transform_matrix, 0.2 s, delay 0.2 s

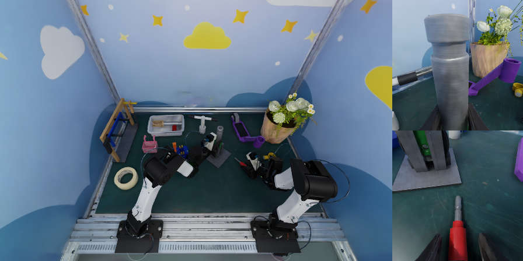R 323 -236 23, 67 56 -49, 63 -77 -1, 43. L 411 -71 151, 73 -68 10, -68 -73 -1, 31. Camera -142 54 870, 65 0 -76, 0 -100 0
right matrix: 0.380 0.633 0.674 0.323 0.304 -0.774 0.556 -0.236 0.874 -0.006 -0.486 0.023; gripper: 0.043
left matrix: -0.073 -0.685 0.725 0.411 0.061 -0.729 -0.682 -0.071 0.995 -0.006 0.095 0.151; gripper: 0.031

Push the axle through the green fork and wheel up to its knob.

right matrix: 0.381 0.627 0.679 0.324 0.300 -0.779 0.551 -0.234 0.875 -0.006 -0.485 0.016; gripper: 0.042
left gripper: 0.020
